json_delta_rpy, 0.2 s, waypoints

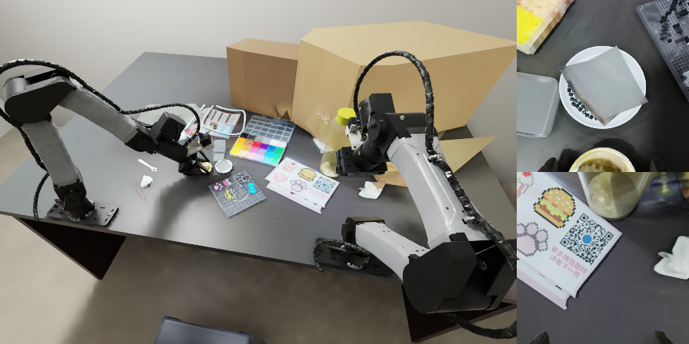R 166 -362 163, 41 9 -91, 23 -97 0, 63. L 238 85 16, 23 -67 -71, -94 -34 1, 58. Camera -326 -203 672, 65 12 -75, 18 -98 0

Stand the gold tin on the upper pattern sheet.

{"right": {"position": {"x": -0.1, "y": 0.0, "z": 0.0}, "grip": 0.67}, "left": {"position": {"x": 0.1, "y": 0.1, "z": 0.0}, "rotation": {"roll": 0.0, "pitch": 0.0, "yaw": 0.1}, "grip": 0.57}}
